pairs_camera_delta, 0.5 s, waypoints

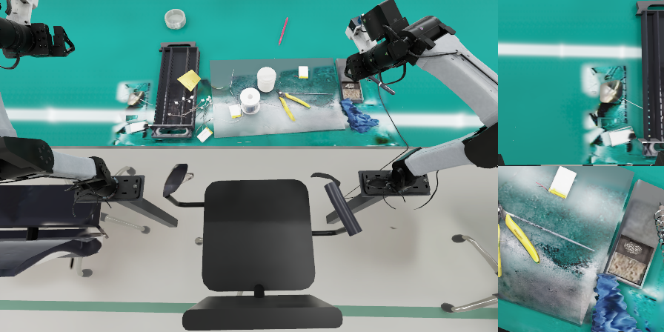R 295 -268 814, -15 -6 99, 93 -35 12, 40. L -489 -293 717, 1 -19 98, 100 -2 -2, 95. Camera 897, -1 -33 -95

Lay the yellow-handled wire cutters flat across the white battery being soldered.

R: position x=-78 y=+11 z=+39 rotation rx=+1.3 ry=-1.3 rz=-3.2 grip=-2
